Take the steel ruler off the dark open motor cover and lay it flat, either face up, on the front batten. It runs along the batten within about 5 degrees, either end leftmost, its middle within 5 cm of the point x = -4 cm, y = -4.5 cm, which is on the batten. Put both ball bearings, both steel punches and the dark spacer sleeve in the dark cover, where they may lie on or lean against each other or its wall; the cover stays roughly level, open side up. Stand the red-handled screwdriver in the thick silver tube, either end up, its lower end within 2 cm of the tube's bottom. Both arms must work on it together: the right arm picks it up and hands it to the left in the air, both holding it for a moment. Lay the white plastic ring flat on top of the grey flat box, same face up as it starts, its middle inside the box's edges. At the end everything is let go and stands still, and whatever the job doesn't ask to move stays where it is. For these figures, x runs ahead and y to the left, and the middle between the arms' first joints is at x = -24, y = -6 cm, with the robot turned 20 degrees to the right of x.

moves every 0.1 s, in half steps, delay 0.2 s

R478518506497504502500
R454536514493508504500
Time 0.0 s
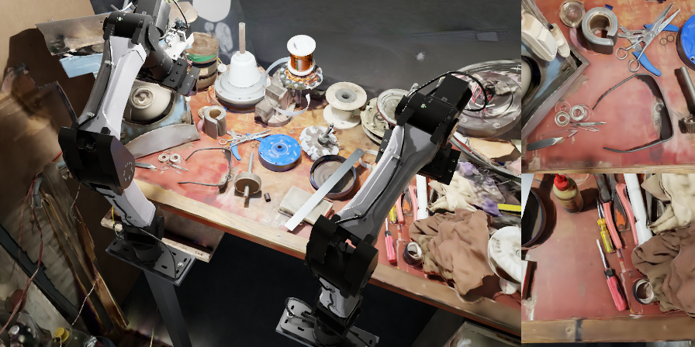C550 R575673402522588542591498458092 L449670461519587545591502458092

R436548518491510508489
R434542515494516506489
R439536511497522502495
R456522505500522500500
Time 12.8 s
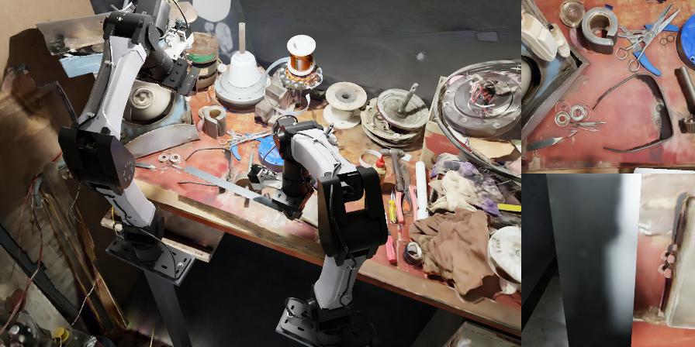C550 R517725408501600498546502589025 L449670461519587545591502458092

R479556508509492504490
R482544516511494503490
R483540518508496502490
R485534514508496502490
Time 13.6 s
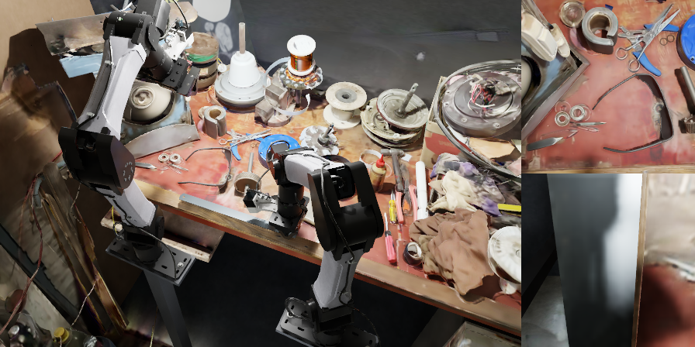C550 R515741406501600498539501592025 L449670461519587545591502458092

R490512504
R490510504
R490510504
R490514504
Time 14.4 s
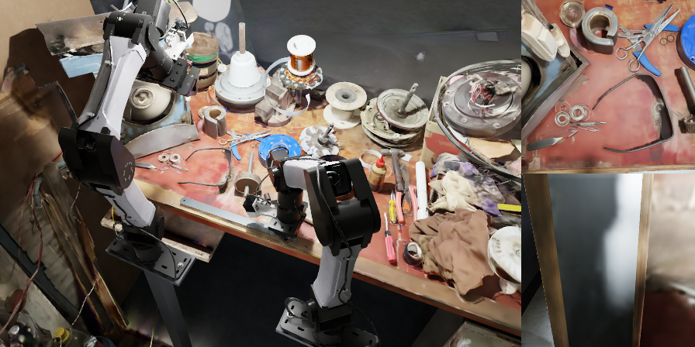C550 R515747406501600499539500592025 L449670461519587545591502458092

R490500504
R490500504
R490500504
R489500502
R489500502
R489500502501498502514
R489500502501498502512
R490500504504498502510
R494500509
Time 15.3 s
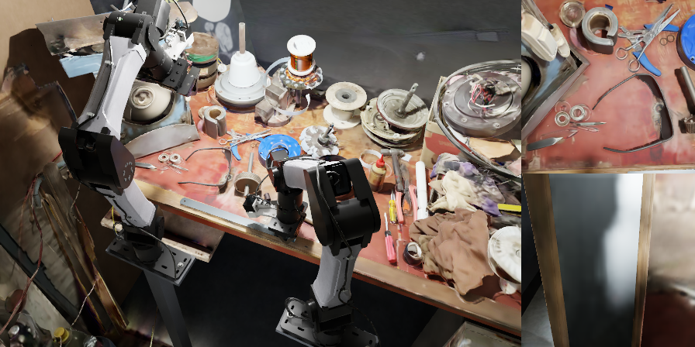C550 R515747406501600498539501592031 L449670461519587545591502458092

R494500509
R494500509
R494474509
R494446509
R491402520505498501500
R488358526505498501500
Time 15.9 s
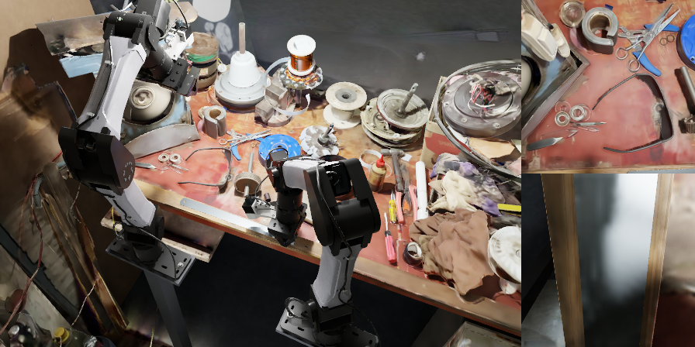C550 R514746405501600497539502592036 L449670461519587545591502458092

R487368532511512507500
R490402518511526510500
R492442510507538512505
R485456521508546516505
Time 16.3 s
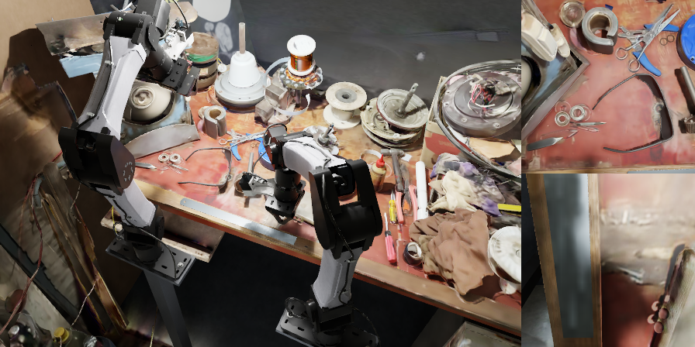C550 R512732413499600504540497592036 L449670461519587545591502458092

R478458544515552521500
R473462556519554524500
R468468566523554526500
R466470575524554528500
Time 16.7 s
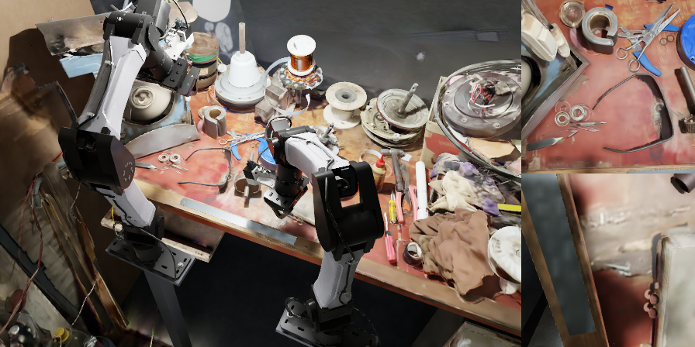C550 R512729416496600508560496580041 L449670461519587545591502458092

R464474578526554527500
R465478580526556527500
R466484575526554527500
R467488572526552527500
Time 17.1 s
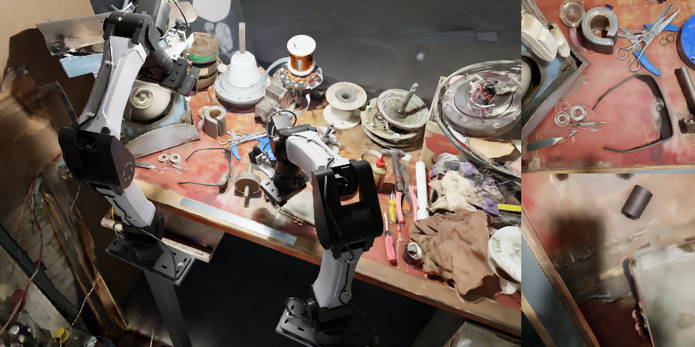C550 R510728422492599515576496565041 L449670461519587545591502458092

R469502564521538522500
R472518554515524517500
R475528543509514511500
R477524535508508509500
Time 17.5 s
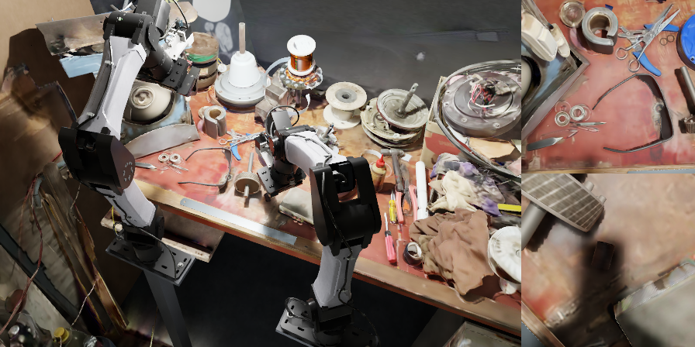C550 R507730431489596527589497545041 L449670461519587545591502458092

R480516529507504507500
R483510522509504506500
R485510518507502507500
R486510516507502507500
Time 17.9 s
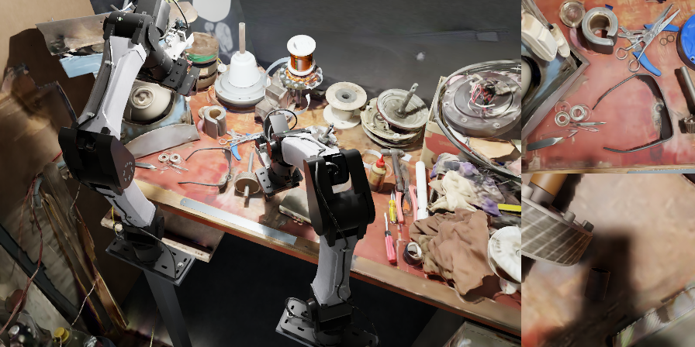C550 R507735434489595528590498543041 L449670461519587545591502458092

R484510517506502506500
R483510515506502506500
R485508514506502506500
R486502511506502506500
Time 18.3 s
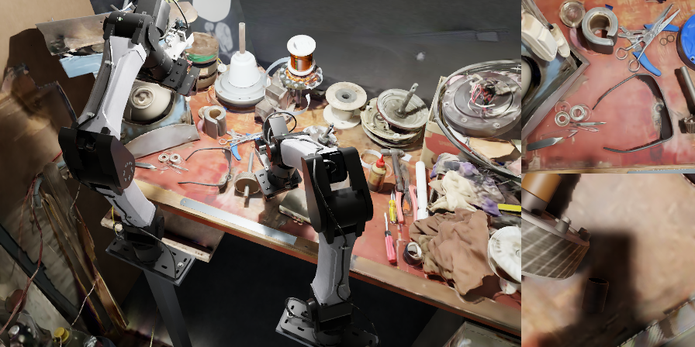C550 R506737435489595528590498543041 L449670461519587545591502458092

R486496511506502506500
R487494510506502506500
R486494508506502506500
R486494508503502505500
